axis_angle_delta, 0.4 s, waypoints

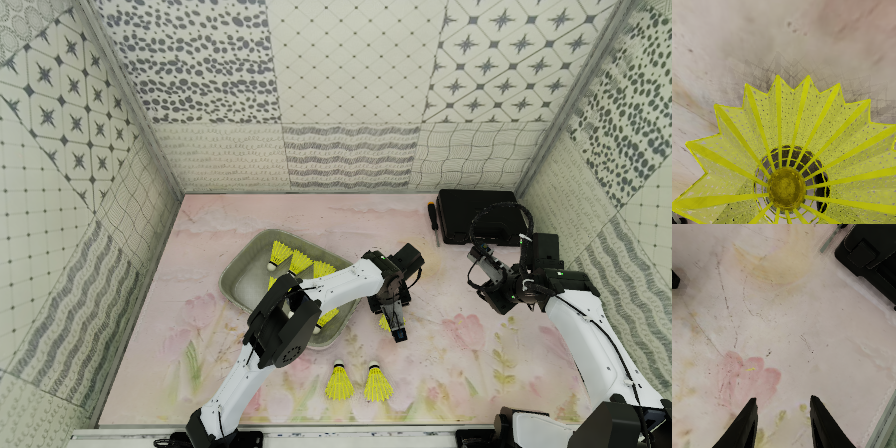R 297 -305 147, 47 15 -87, 56 -82 16, 37. L 327 -97 19, 18 -20 -96, -17 96 -23, 41. Camera -104 49 878, 64 0 -77, -1 -100 0

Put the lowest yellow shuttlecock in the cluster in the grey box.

right position: 0.0 0.0 0.0; rotation: -0.30 -0.03 -0.96 0.1
left position: -0.2 0.2 -0.7; rotation: -0.20 0.98 -0.03 1.4; gripper: 1.7
